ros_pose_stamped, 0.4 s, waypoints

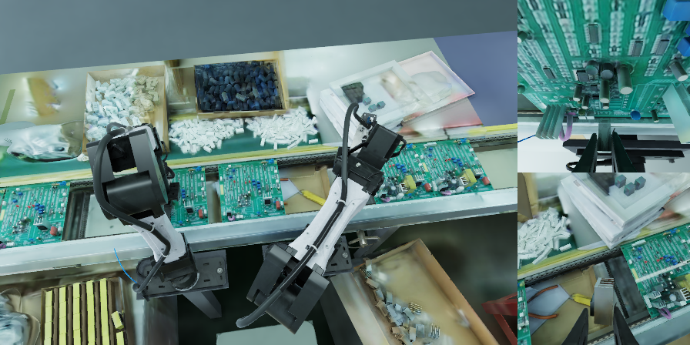R 206 -289 403, 65 -24 -72, -34 -94 0, 21. L 157 205 273, -41 -1 -91, 1 -100 0, 12. Camera -202 3 1106, 49 -7 -87, -12 -99 1
right_pose: {position: {x: 0.2060, y: -0.2887, z: 0.4028}, orientation: {x: 0.913, y: -0.160, z: 0.369, w: 0.067}}
right_gripper: {position: 0.0208}
left_pose: {position: {x: 0.1571, y: 0.2049, z: 0.2731}, orientation: {x: 0.978, y: 0.004, z: -0.210, w: 0.002}}
left_gripper: {position: 0.0121}

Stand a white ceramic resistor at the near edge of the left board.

right_pose: {position: {x: 0.2056, y: -0.2891, z: 0.4043}, orientation: {x: 0.913, y: -0.161, z: 0.370, w: 0.067}}
right_gripper: {position: 0.0116}
left_pose: {position: {x: 0.1529, y: 0.2035, z: 0.2631}, orientation: {x: 0.976, y: 0.005, z: -0.218, w: 0.005}}
left_gripper: {position: 0.0000}
